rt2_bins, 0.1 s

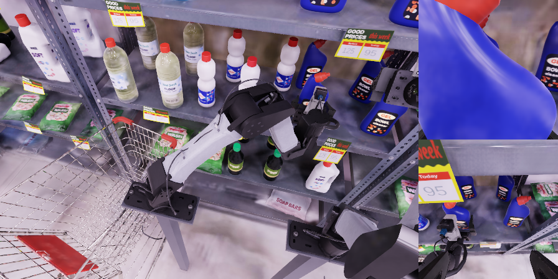R 274 -275 312, 84 -1 -54, -1 -100 0, 92. L 444 -158 84, 100 -6 0, -6 -100 0, 91. Camera -249 22 672, 60 16 -79, 26 -97 0

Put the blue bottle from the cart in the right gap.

0 128 128 128 128 128 128 0 126 128 128 128 128 128 0
